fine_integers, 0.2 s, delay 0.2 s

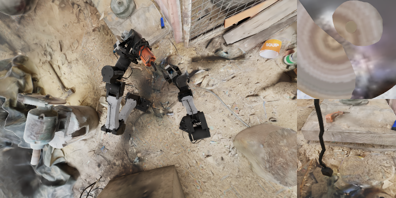R 298 101 140, 44 85 -30, 89 -46 -2, 64. L 314 222 486, 97 -22 12, -2 43 90, 54. Camera 167 -50 1118, -11 18 -98, 39 -90 -21
29760,10123,14046,-18279,-10892,-13262,6395,31434,22188,48604,9446,11572,7502,5405

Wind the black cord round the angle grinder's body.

29934,10208,14729,-18061,-10836,-13509,6528,30722,22061,51490,9079,10331,8132,1352
